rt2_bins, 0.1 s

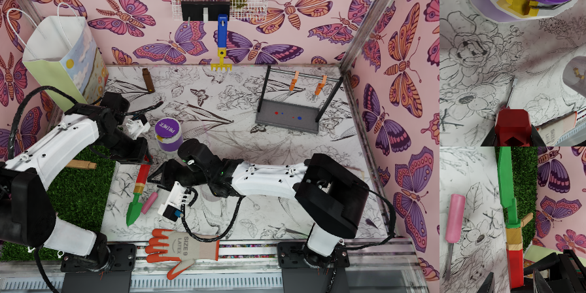R 182 141 134, 4 87 -49, 9 48 87, 34. L 254 182 115, -3 -39 -92, -17 -91 38, 26. Camera -93 -21 849, 47 -2 -88, -2 -100 2

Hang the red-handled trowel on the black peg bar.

0 128 128 128 128 128 128 160 137 126 134 134 117 127 255
